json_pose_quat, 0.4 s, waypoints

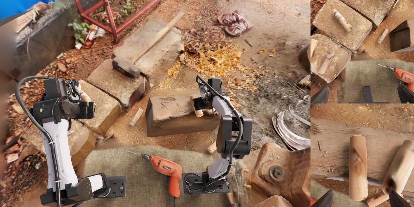R 411 -274 374, 39 7 -92, 19 -98 0, 75. L 272 291 619, 45 0 -89, 0 -100 1, 92. Camera -87 -8 1310, 48 -1 -88, -4 -100 -1
{"right": {"position": [0.411, -0.274, 0.374], "rotation": [0.019, -0.974, -0.095, -0.203], "gripper": 0.075}, "left": {"position": [0.272, 0.291, 0.619], "rotation": [0.002, 0.973, 0.001, 0.232], "gripper": 0.092}}

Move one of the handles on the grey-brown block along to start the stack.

{"right": {"position": [0.416, -0.267, 0.377], "rotation": [0.026, -0.971, -0.108, -0.213], "gripper": 0.074}}
